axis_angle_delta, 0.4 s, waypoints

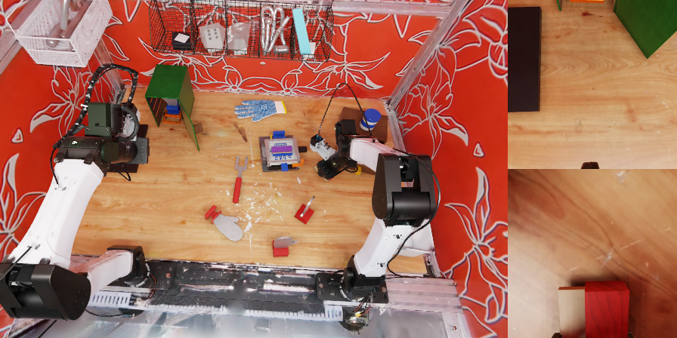R 382 -255 18, 22 15 -96, 61 -79 1, 35. L 295 310 217, 58 1 -82, 2 -100 0, 0. Camera -118 -13 857, 50 1 -86, 6 -100 2

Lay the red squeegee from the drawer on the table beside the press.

right position: 0.0 0.0 -0.1; rotation: -0.57 0.82 -0.09 0.1; gripper: 5.6
left position: 0.0 0.0 0.0; rotation: 0.94 -0.11 -0.32 0.1
